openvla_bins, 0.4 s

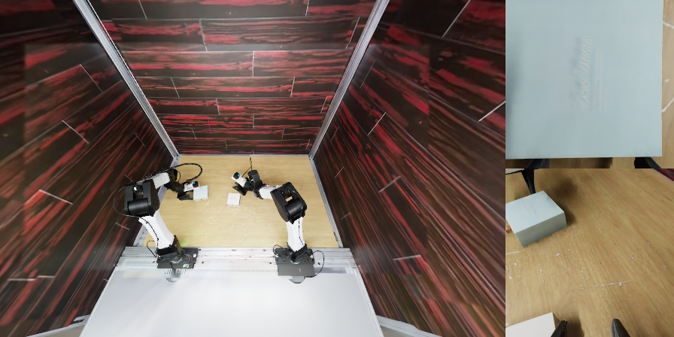R -115 113 937, -82 2 57, 39 -70 59, 33. L -411 177 964, 41 51 76, 21 75 -62, 61. Camera 893, -1 -63 -78

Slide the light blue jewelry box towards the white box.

128 128 128 128 128 128 86 155 121 133 128 134 135 164
